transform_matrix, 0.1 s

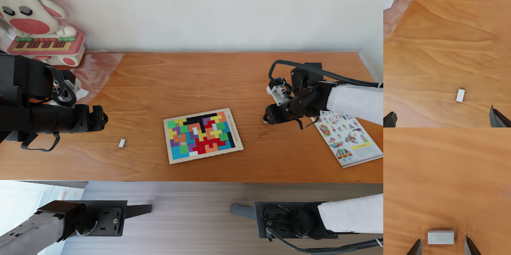R 342 -294 29, 29 6 -95, 26 -97 1, 41. L 261 298 154, 44 4 -89, 8 -100 0, 91. Camera 53 -1 558, 42 1 -91, 1 -100 0
right matrix: 0.922 0.256 0.291 0.342 0.248 -0.966 0.065 -0.294 0.297 0.013 -0.955 0.029; gripper: 0.041
left matrix: 0.892 0.083 0.445 0.261 0.075 -0.997 0.035 0.298 0.446 0.002 -0.895 0.154; gripper: 0.091

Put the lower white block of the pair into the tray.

right matrix: 0.926 0.256 0.277 0.342 0.248 -0.967 0.064 -0.290 0.284 0.009 -0.959 0.024; gripper: 0.040
left matrix: 0.892 0.083 0.445 0.261 0.075 -0.997 0.036 0.298 0.446 0.002 -0.895 0.154; gripper: 0.092
